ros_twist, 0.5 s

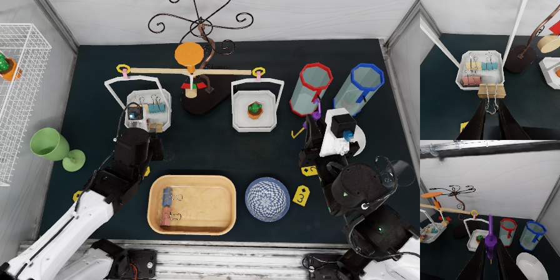R 287 -178 320, 99 15 -9, 15 -99 0, 14. L 334 221 158, 82 0 -58, 1 -100 2, 17. Camera 9 0 876, 39 7 -92, 2 -100 -7

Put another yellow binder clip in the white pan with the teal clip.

right_twist: {linear: {x: 0.000, y: 0.000, z: 0.000}, angular: {x: 0.00, y: 0.00, z: 0.00}}
right_gripper: {position: 0.000}
left_twist: {linear: {x: 0.006, y: 0.001, z: 0.000}, angular: {x: 0.00, y: -0.01, z: 0.00}}
left_gripper: {position: 0.010}
